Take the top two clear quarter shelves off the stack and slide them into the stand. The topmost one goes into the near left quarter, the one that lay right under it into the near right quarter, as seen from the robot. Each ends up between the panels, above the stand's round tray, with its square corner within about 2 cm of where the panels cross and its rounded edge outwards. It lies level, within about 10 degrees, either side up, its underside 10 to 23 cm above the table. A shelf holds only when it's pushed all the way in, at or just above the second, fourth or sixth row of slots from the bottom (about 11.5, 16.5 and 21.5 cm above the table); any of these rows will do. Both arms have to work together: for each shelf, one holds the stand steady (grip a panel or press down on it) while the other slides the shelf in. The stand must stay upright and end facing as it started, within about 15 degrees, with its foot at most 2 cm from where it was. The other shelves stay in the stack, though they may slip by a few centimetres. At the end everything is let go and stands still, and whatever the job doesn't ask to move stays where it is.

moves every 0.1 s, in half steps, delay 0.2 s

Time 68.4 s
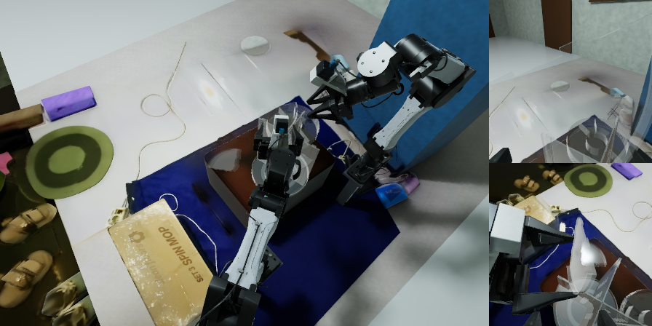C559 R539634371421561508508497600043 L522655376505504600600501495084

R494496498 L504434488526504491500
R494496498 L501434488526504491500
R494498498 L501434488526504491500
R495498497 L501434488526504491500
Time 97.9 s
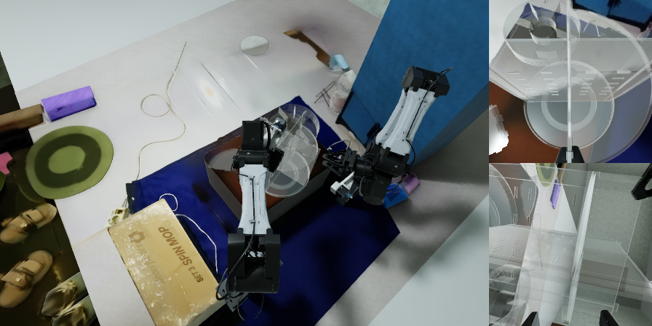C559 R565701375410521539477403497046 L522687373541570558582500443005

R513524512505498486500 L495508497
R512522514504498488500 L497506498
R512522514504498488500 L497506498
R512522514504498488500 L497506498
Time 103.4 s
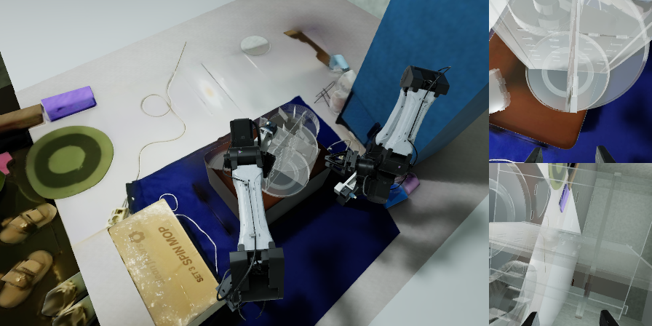C559 R568704376411526537470405495046 L514683363535579550585495448040

L515444513526510494500
L515444513526510494500
L515444513526510494500
L500500500500500500500
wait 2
L503492502
L505488503507502497500
L507488505507502497500
L507488505507502497500
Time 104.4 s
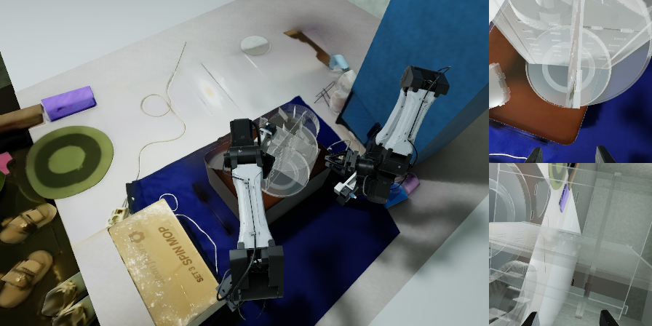C559 R568704376411526537470405495046 L513684362533581548586495449040

L505488503507502497500
L505488503507502497500
L505488503507504497500
L505488503507504497500
L505488503507504497500
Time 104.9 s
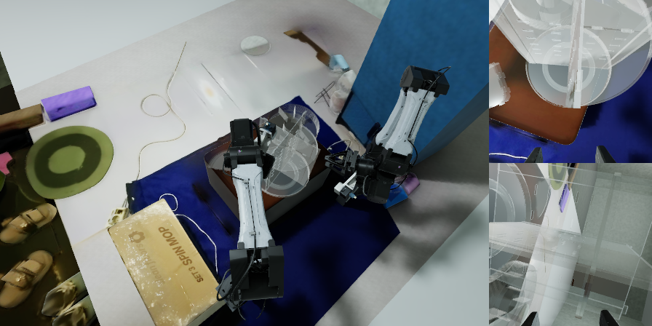C559 R568704376411526537470405495046 L513684362533581548586495449040

L507488505507504497500
L507488505507504497500
L507488505507504497500
L507488505507504497500
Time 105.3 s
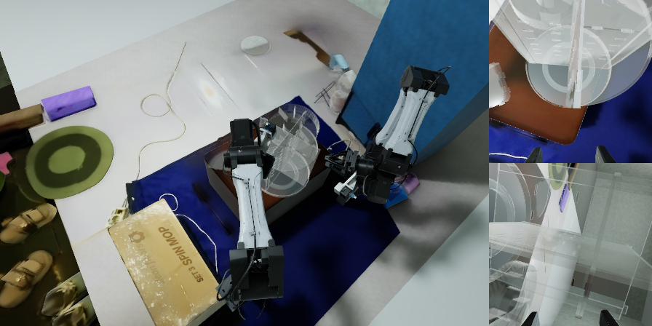C559 R568704376411526537470405495046 L513684362533581548586495449040

done
